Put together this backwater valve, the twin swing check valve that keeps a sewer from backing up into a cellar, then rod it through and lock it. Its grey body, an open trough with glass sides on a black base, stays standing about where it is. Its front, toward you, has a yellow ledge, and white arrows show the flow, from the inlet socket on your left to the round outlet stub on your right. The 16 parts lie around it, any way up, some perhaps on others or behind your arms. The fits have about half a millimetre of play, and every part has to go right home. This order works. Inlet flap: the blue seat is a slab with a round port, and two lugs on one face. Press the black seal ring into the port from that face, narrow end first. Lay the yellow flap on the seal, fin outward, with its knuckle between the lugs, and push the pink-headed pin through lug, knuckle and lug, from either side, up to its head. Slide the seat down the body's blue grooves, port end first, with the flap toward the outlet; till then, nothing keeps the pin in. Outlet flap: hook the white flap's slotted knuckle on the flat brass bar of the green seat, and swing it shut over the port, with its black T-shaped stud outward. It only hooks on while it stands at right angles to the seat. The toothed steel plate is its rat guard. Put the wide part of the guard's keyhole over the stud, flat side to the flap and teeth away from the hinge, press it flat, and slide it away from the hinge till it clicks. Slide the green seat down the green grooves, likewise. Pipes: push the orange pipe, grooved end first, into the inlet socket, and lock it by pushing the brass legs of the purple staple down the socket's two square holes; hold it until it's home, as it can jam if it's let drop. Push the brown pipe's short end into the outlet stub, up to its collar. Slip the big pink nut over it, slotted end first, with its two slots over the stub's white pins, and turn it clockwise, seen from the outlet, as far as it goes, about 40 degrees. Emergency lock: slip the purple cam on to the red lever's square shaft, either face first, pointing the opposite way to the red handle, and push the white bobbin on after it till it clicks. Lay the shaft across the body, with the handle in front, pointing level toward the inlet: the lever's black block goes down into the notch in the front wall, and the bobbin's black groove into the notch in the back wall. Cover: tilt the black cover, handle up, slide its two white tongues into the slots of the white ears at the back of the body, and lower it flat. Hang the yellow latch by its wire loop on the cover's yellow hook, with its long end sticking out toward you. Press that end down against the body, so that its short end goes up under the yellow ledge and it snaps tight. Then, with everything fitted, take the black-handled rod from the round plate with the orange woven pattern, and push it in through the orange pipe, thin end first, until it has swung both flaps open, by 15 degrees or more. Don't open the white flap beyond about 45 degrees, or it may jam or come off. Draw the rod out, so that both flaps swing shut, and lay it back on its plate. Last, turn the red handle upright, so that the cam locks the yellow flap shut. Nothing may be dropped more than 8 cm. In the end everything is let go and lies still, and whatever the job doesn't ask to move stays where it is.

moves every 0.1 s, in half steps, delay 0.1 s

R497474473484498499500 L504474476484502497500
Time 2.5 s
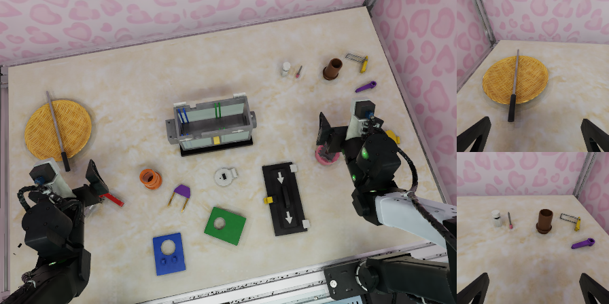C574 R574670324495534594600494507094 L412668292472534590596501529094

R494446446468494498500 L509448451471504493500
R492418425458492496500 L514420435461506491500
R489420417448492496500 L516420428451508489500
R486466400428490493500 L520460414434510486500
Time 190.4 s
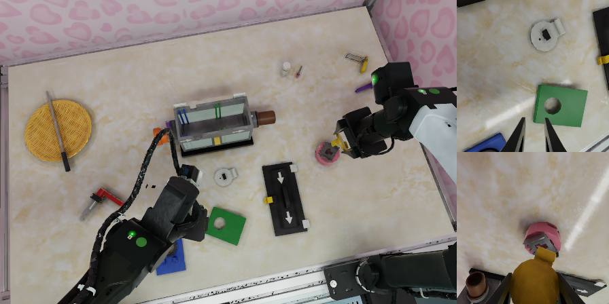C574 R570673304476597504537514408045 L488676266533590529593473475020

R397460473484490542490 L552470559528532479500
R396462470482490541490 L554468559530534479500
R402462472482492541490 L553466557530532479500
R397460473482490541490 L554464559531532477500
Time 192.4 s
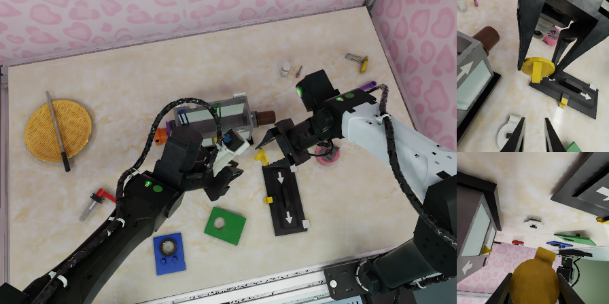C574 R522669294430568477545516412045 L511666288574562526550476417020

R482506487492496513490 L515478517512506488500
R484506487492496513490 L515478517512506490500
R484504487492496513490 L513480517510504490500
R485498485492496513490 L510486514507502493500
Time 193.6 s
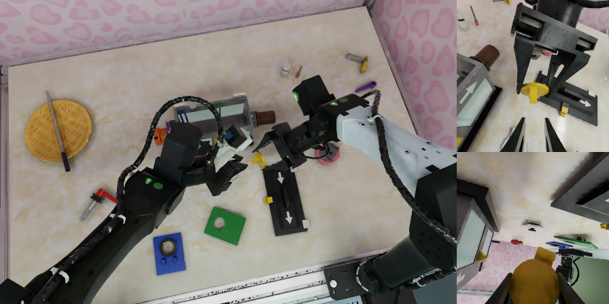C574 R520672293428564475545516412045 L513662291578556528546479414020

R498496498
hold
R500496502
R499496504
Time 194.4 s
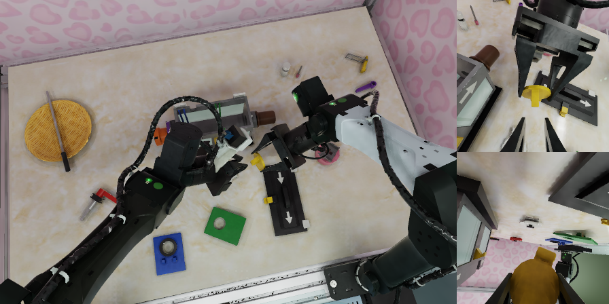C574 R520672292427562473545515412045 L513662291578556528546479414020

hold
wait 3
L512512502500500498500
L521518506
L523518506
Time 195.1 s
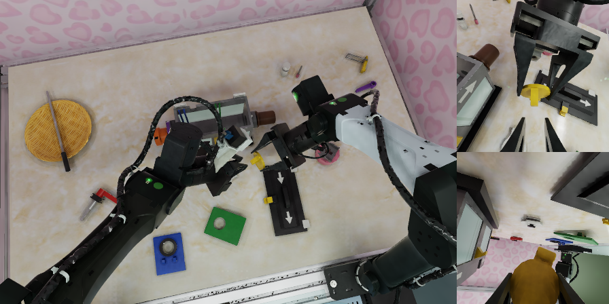C574 R520672292426562473545516412045 L513663291578557527546479414020

L524514511
L528504511503498494500
L530500514505498493500
L526496515505498493500
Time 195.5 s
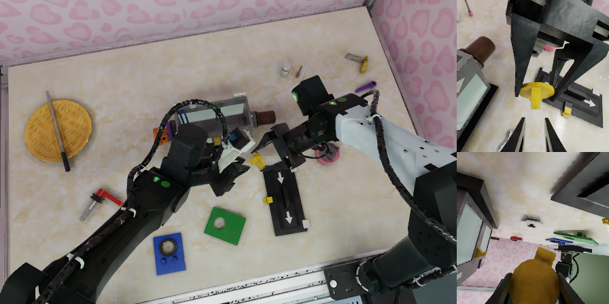C574 R520672292426562473545516412045 L515668291578558526545477414020

L523492517507498493500
L523492517507498495500
L521490516505498495500
L523492517505498495500
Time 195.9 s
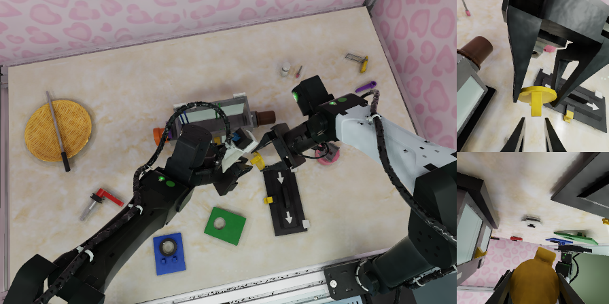C574 R520672292426562473545516412045 L517670291578557526545477414020

L523492517505498495500
L522492514505498495500
L520490512505498497500
L516486511505496497500
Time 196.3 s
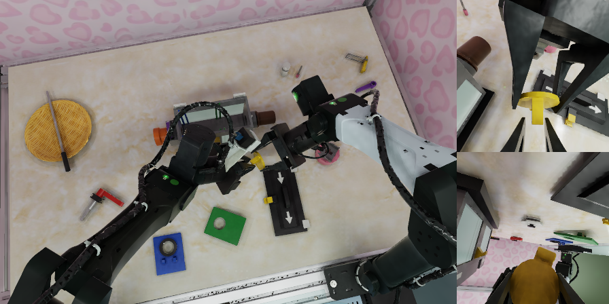C574 R520672292426562473545516412045 L518671292578557525545477414020

L514484513505496495500
L512486510505498495500
L512486510505498495500
L511488508
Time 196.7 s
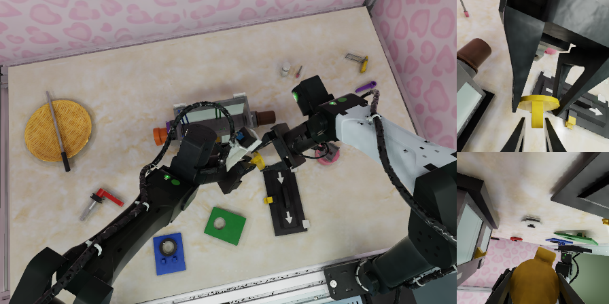C574 R520672292427563473545516412045 L519670293578556526545477414020

L509490508
L503494505
hold
hold
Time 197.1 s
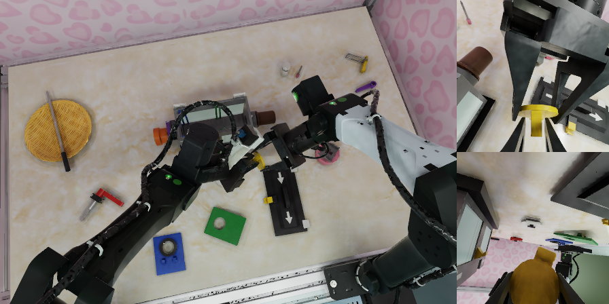C574 R520672292427563474545516412045 L520669294579554528545478414020

hold
L498502500500500502481
L498502500500500502481
L498504500500500502492
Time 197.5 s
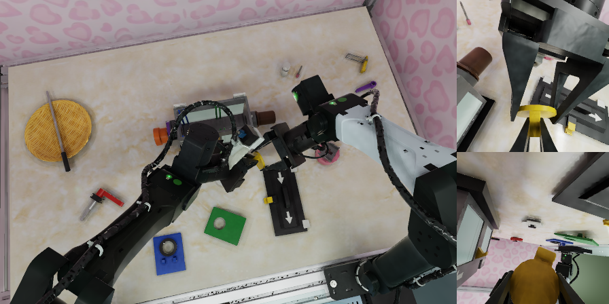C574 R520672293427563474545516412045 L520669294579554528545478414009

L498502500500500502492
L498502500500500502492
hold
hold
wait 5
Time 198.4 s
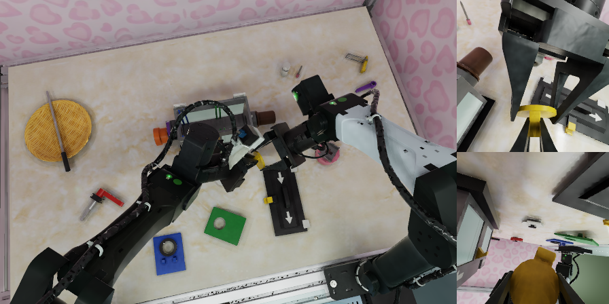C574 R520672293427563474545516412045 L520669294579555528545478414009

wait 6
R500500498500500500514
R500500498500500500511
R500500498500500500507
hold
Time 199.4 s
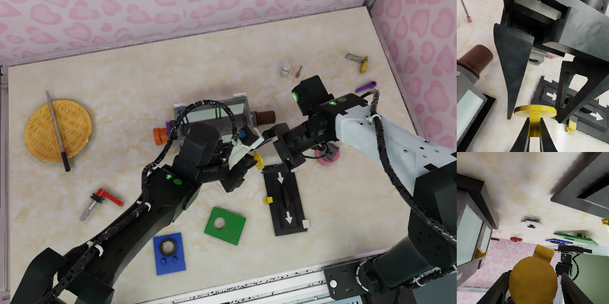C574 R520672292427563474545516412055 L520669294578556528546478414009

L502496498
L502498498
L502498498
L502498498
R507494505 L502498500
R515488507 L502498498
R530474512 L504498499
R541462518 L502498498
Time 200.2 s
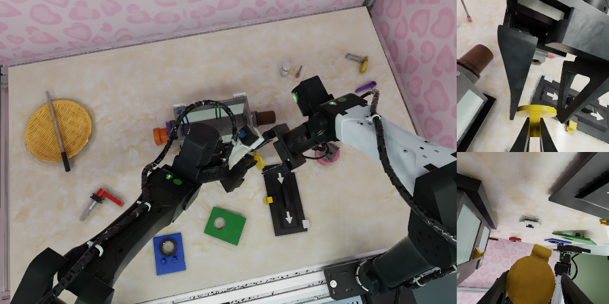C574 R520672292427563473546515413055 L520669294578556528546478414009

R547456521
R546456515
R530468504
R518476499
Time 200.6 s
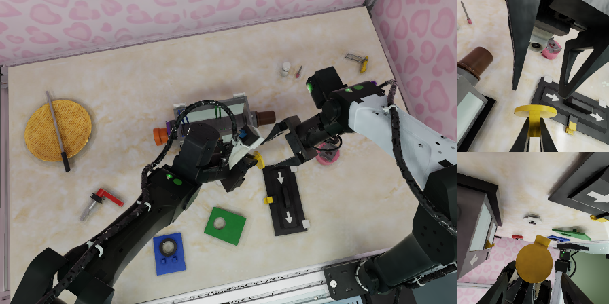C574 R526668295427563474545516412055 L520669294579555528546479414009

R509484498
R506484503
R505484505
R505486507
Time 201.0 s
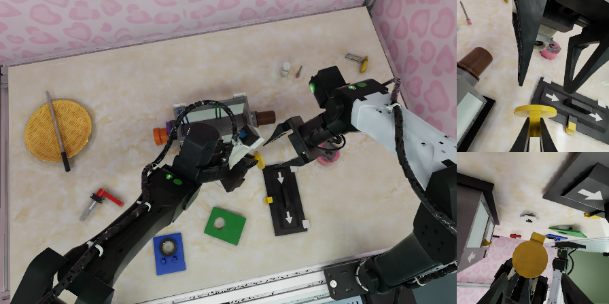C574 R527666294427563472546515413055 L520669294579555528545478413009

R505486507
R503490505
R502492502
hold
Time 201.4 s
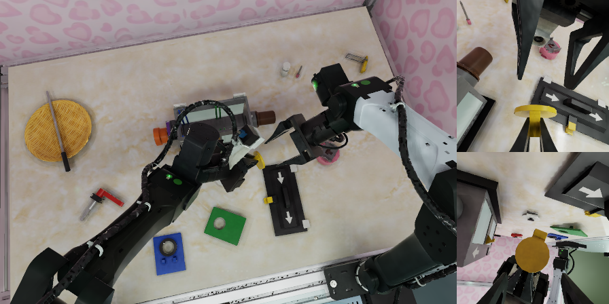C574 R528665295427563473546516412055 L520669294579555528545478413009

hold
hold
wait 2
L485492485488492508492
L467484471477484516492
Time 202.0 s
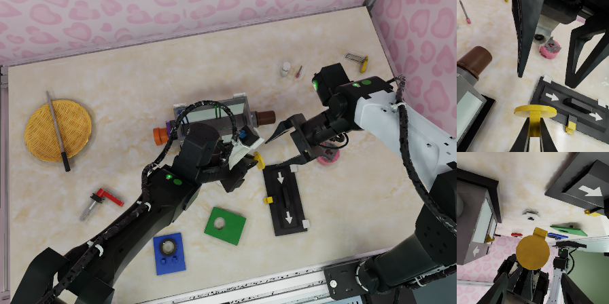C574 R528665295427563473546516412055 L520669293579555527545478414009

L448474460465476522492
L439458454463472526492
L435450455462468528492
L433454457460466529492
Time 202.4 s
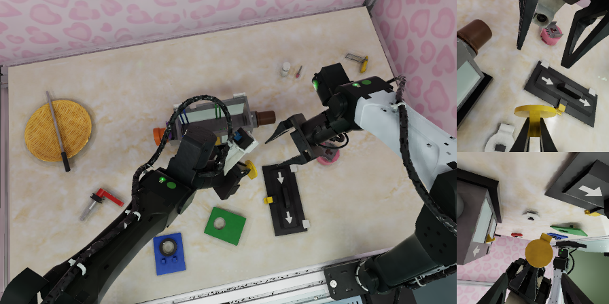C574 R528665295427563473546516412055 L515668287571566524553470421009

L433458457460466531492
L429458454458466531492
L428462450458466531492
L429464446457466533492
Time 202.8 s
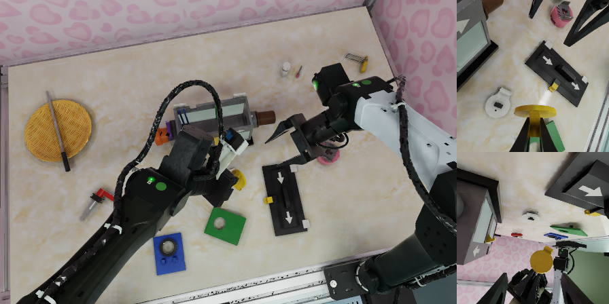C574 R528665295427563473546516412055 L507664281560578518566464434009

L425470445457466533492
L423474445457466533492
L421482445457466535492
L420486440459466535492
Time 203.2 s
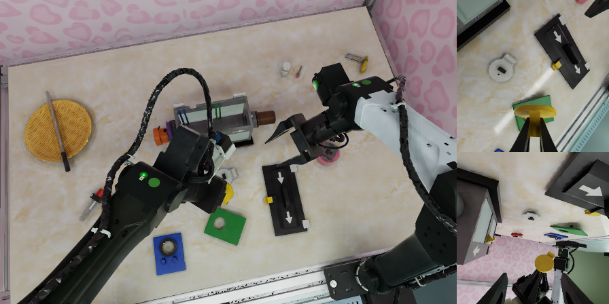C574 R528665295427563473546516412055 L501663276549587508577462449009

L420494438459466535492
L418502438457466535492
L418510438457466535492
L418518436457466537492
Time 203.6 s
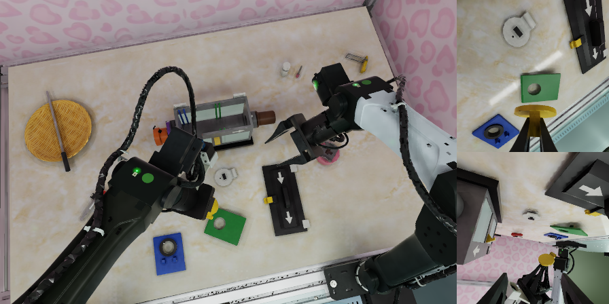C574 R528665295427563473546516412055 L491664268535594495588465469009

L421530432454468538492
L420544426450468540492
L417552423448468541492
L419548424448470541492
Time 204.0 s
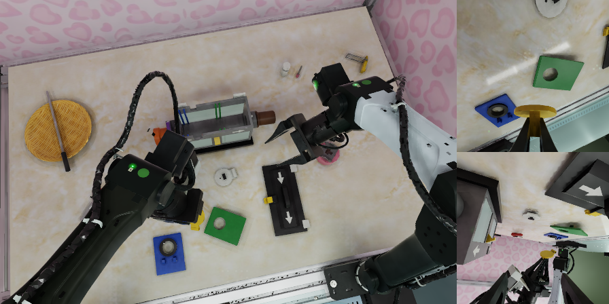C574 R528665295427563473546516412055 L483669262526595483595472486009

L434528439459476533492
L442522442464480530492
L445516445466482528492
L444518443466482528492
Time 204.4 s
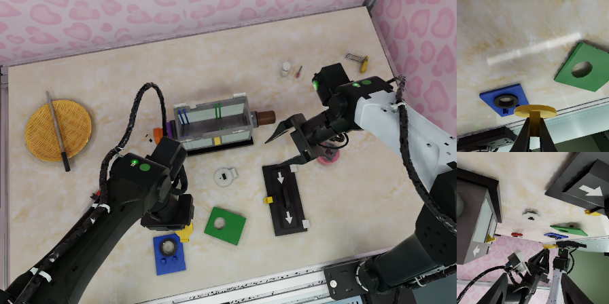C574 R528665295427563473546516412055 L477676257519594472598480498009

L447514445466484528492
L451508448469486527492
L456502451471488525492
L458500452473488524492
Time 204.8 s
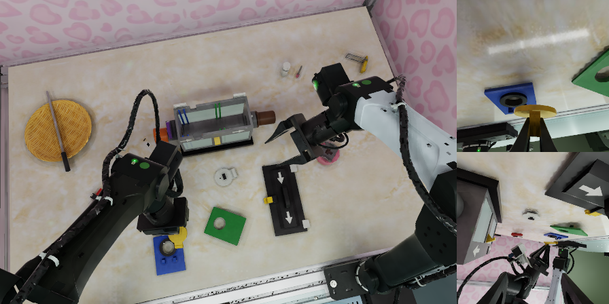C574 R528665295427563473546516412055 L473680254515592465599486506009

L458500452473488524492
L458498452471490523492
L458500452471490523492
L462496454474492522492
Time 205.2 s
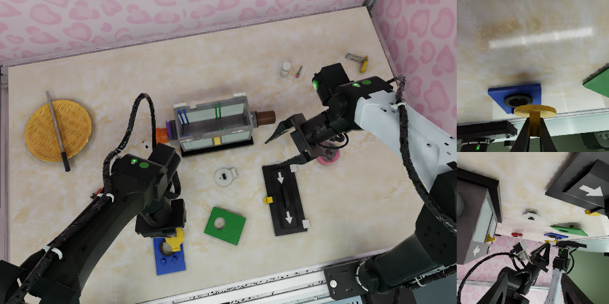C574 R528665295427563473546516412055 L471682253514591461599489510009

L466490455476492520492
L469486460478494518492
L469486460478494518492
L469486460479496516492
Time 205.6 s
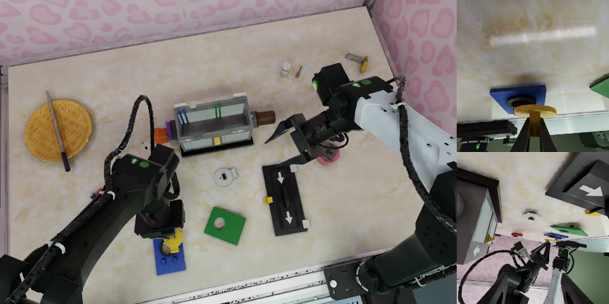C574 R528665295427563473546516412055 L470683252513591460599491512009

L471486460479496516492
L474486463481496515492
L480486468483498513492
L486488475486498508492
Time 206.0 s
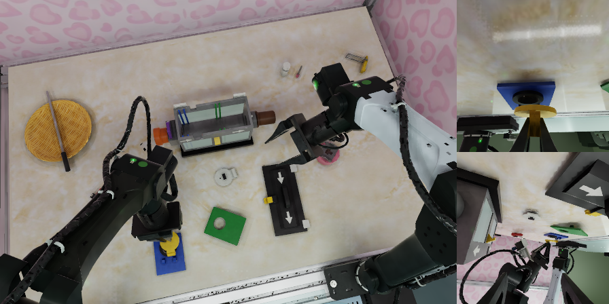C574 R528665295427563473546516412055 L468683250511590457599495514009

L491490482491500504492
L496494489
L499496496
hold
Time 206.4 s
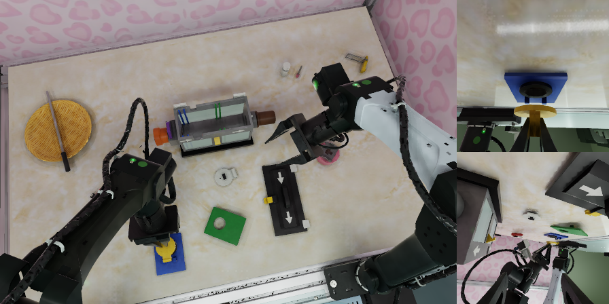C574 R528665295427563473546516412055 L466682247507587452599500514009

hold
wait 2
L502506500
L502510500505500497492
L502514500509500498492
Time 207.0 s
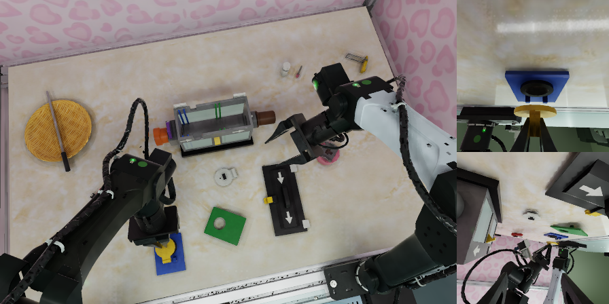C574 R528665295427563473546516412055 L466682246507587451599500514009

L505516507511500496492
L508510514513500494492
L509504518513500494492
L509500518513500494492
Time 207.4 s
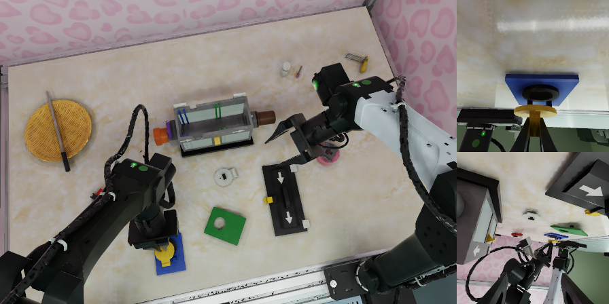C574 R528665295427563473546516412055 L465684245507587451599500514009

L507498516511500496492
L508498514511500496492
L508496514509500496492
L506496511509500496492
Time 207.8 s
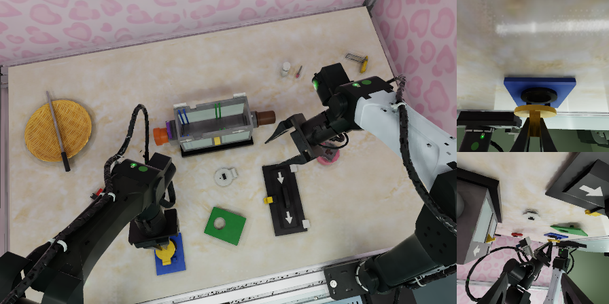C574 R528665295427563473546516412055 L465684245507587452599500514009

L505498507505500497492
L503500505
hold
hold
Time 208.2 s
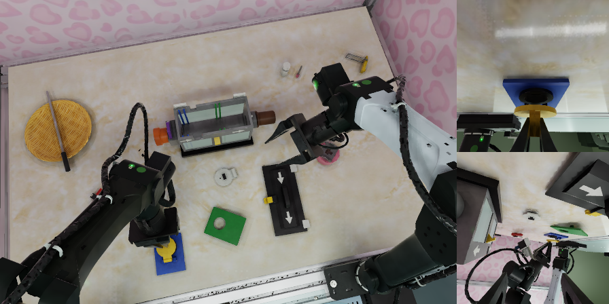C574 R528665295427563473546516412055 L466684247509589455599498514009

hold
L502500498
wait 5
L502504500
L502510500496500501492
L502512500493500503492
L500516500493500503492
L502516502493500503492
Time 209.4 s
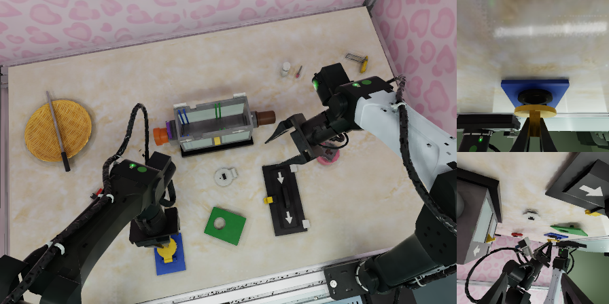C574 R528665295427563473546516412055 L466685246509588454599498515009

L501514506495500503492
L502516509495500503492
L502516509495500503492
L502512509
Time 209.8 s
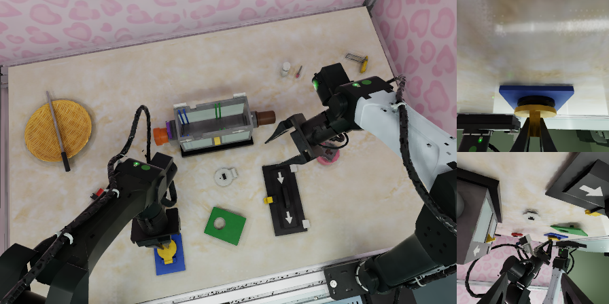C574 R528665295427563473546516412055 L466687246508587451599499515009

L502506509
L502504509
L501504508
L499504506
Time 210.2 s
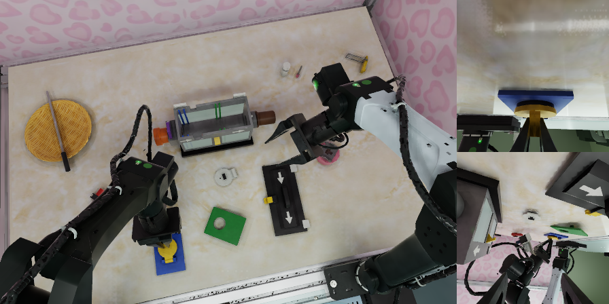C574 R528665295427563473546516412055 L466687247508586450599500515009

L499502504
L499502504
L500504502
L500504502
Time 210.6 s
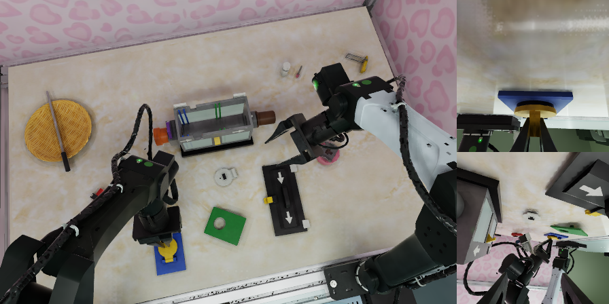C574 R528665295427563473546516412055 L466687247507586450599500515009

L500502502
L500502502
L499502504
L500502502
L500502502
hold
L501504504508502499492
L503504505516502499492
L501504506515502497492
L501504506512502492492
L501504506503500493492
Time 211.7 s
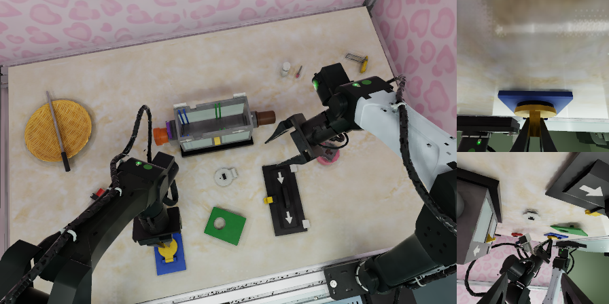C574 R528665295427563473546516412055 L466687247507587452599500515009

L501506506499502492492
L503506507499502496492
L503506505498504500492
L505506505500504502492
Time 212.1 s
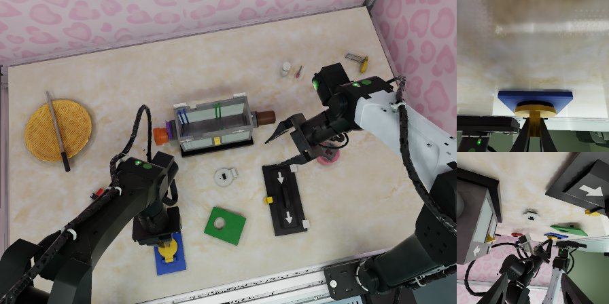C574 R528665295427563473546516412055 L466687247508587451599500515009

L503506505503504505492
L503504507509502504492
L503504505512502502492
L501504504511502498492
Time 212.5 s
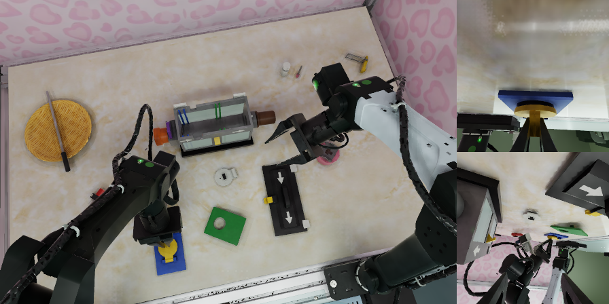C574 R528665295427563473546516412055 L466687247506586450599502515009

L501504506511500494492
L501504506507500493492
L501506506505500495492
L503506505505502495492
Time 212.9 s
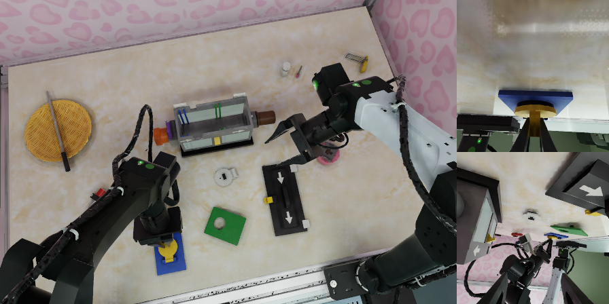C574 R528665295427563473546516412055 L466687247506587451599502515009

L501506504505502495492
L501506504505502495492
L501506504505502495492
L501506504505502495492
L501506504505502497492
L501504504
L501504504
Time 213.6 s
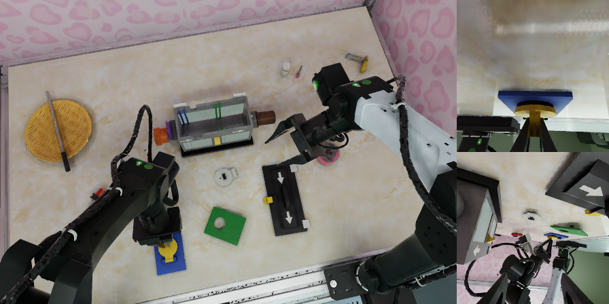C574 R528665295427563473546516412055 L466687247507587452599500515009

L501504504
L501504504
L501504504
L501504504
L502504502
L502504502
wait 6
L502502502500500500515
L502500502500500500515
L500498502500500500512
L498494491493500503500
L498494491493500503500
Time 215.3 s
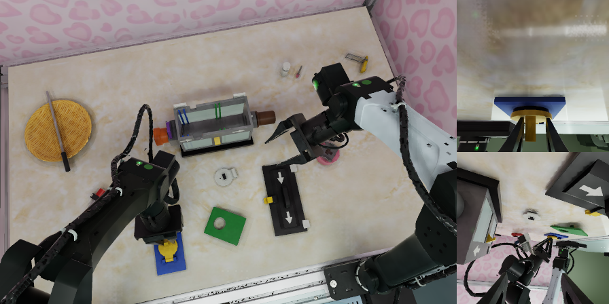C574 R528665295427563473546516412055 L467688248509588454599498515022

L496494491493500503500
L495488495498500502500
L496484497500500500500
L495474503
L494466509502498500500
L492440523498500502500
L490418531493500503500
L488426518489502502500
L486450487483502505500
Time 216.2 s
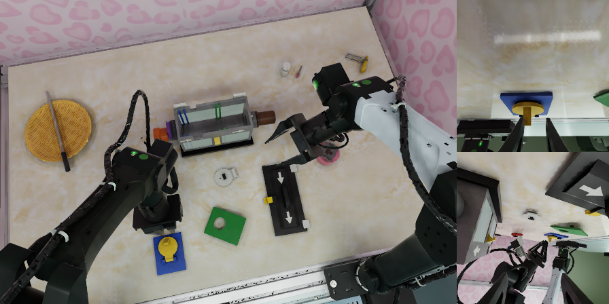C574 R528665295427563473546516412055 L468683256510591460599496515022

L483474462479502506500
L484480465480500507500
L487482471483500505500
L489482473485500505500
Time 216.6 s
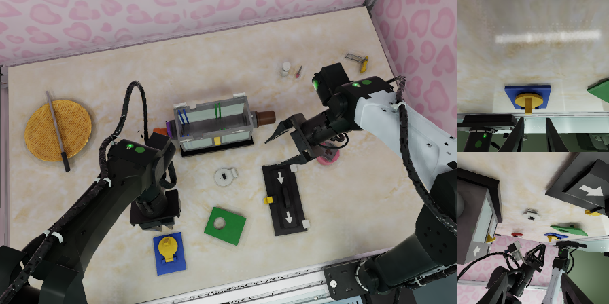C574 R528665295427563473546516412055 L467680256509590458599497515022

L490484476487500504500
L493486484489500502500
L496490491494500501500
L498494498
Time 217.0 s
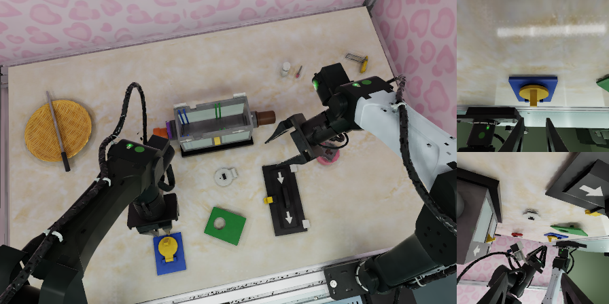C574 R528665295427563473546516412055 L466679253507588453599500515022

hold
hold
hold
hold
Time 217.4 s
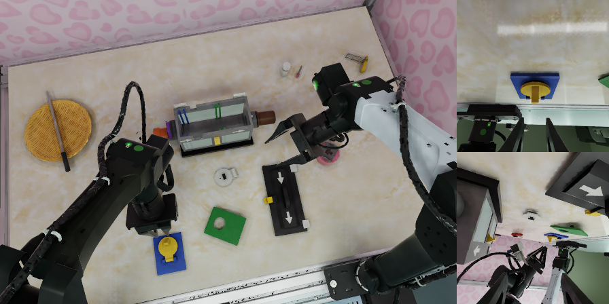C574 R528665295427563473546516412055 L466678253507587452599500515022

R505502515510500488468
R510502532519498477468
R516504548529496465484
R522508555532496457500
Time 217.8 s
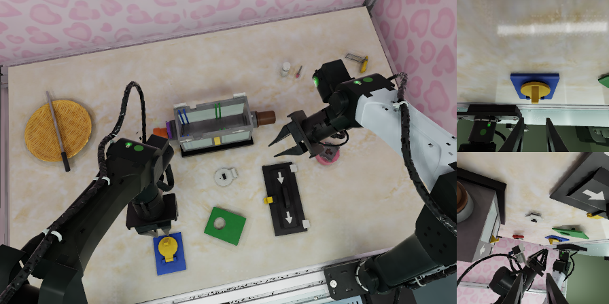C574 R528664298429567477546519414024 L466678253507587452599500515022

R526516548529496453500
R528520546528496450500
R530524546528498448500
R532526549528498446500
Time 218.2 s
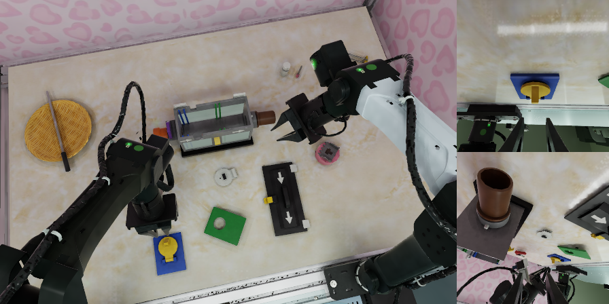C574 R530662307442581489552526419024 L466678253507587452599500515022

R533528551528498446500
R534526555530498447500
R536522558530500447500
R538520560533498445500
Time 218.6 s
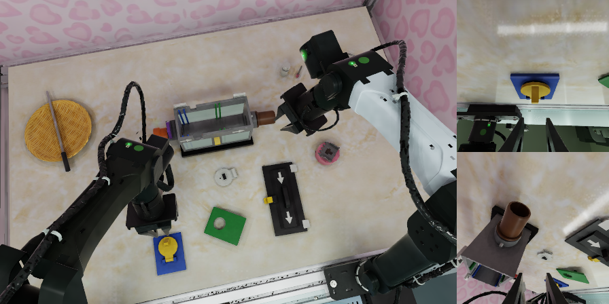C574 R533664314461592500559525423024 L466678253507587452599500515022

R535516563535498445500
R535514565537496446500
R534512567539496446500
R535508572540496448500
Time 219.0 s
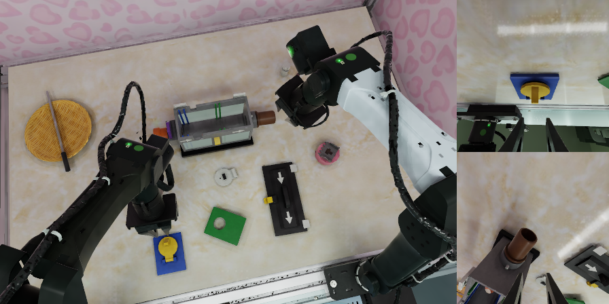C574 R536665320479597511564522427024 L466678253507587452599500515022

R535506574542496449500
R532502577542496447500
R532498579542494447500
R530496581544494447500
